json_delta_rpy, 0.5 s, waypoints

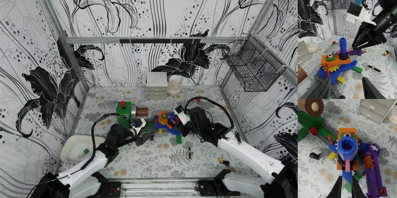R 280 -106 182, 56 44 -70, 60 -80 -1, 18. L 235 55 210, 45 -88 -17, -89 -46 0, 50. Camera -125 60 884, 64 -1 -77, -1 -100 0

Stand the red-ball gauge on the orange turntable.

{"right": {"position": {"x": 0.3, "y": -2.1, "z": 8.1}, "rotation": {"roll": 0.9, "pitch": -0.3, "yaw": -0.9}, "grip": 0.18}, "left": {"position": {"x": -0.1, "y": 0.0, "z": -0.2}, "rotation": {"roll": 0.2, "pitch": 0.2, "yaw": 0.2}, "grip": 0.52}}
